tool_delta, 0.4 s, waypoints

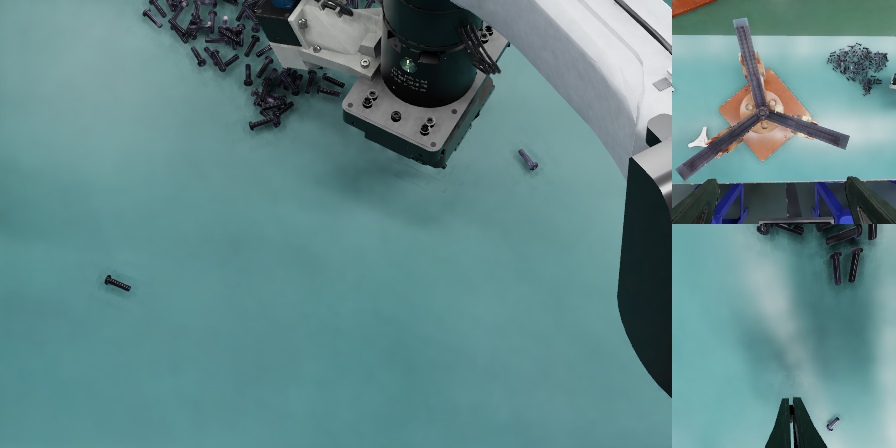R 63 800 470, 2 100 -2, 50 1 87, 5. L -313 521 422, 9 88 47, 99 -2 -15, 92. Camera 836, 1 89 46, 100 -1 0

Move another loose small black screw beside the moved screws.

R488522454500503599495 L500500500
